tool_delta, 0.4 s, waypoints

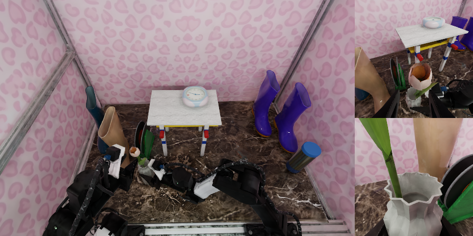R -156 776 351, -91 5 42, 42 0 91, 60. L -173 570 292, 37 29 88, 92 2 -39, 43. Camera 892, -2 77 64, 100 2 0

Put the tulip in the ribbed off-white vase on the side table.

R500500500500500500488 L494485485499494500501
